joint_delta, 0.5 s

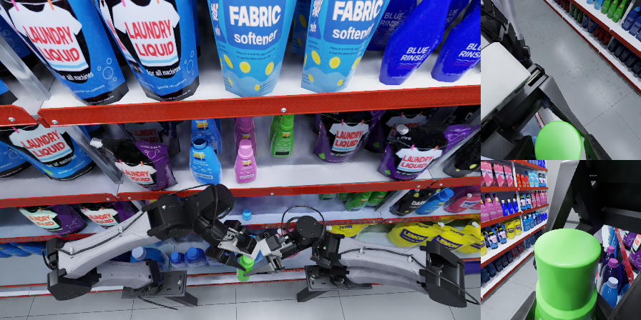R joints 66 51 20 31 -45 -3, 5 2 252, -35 94 0, 93 35 3, 46. L joints -69 71 77 -58 39 38, 12 -3 292, -42 -66 -62, -86 51 3, 49. Camera -136 -3 969, 54 1 -84, -3 -100 -3

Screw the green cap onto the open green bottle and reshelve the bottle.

R575442479451675510455 L448441457572386351501
